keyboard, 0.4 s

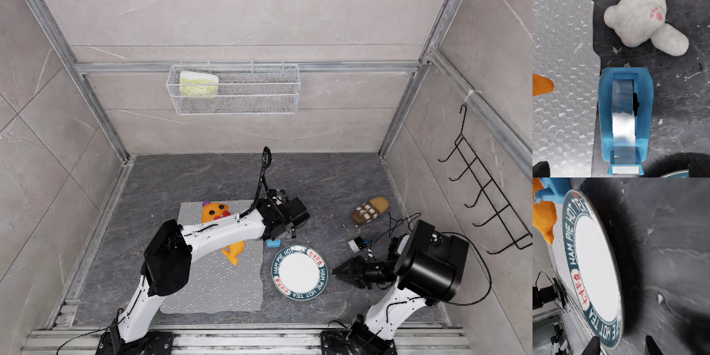R 222 842 316, -84 53 14, 52 85 -9, 28. L 16 781 444, -5 87 49, 100 1 8, 89. Camera 881, 0 76 65, 100 0 0

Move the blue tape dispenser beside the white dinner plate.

R> a8 f7 s1 x1 L> d2 f14 w12 x1
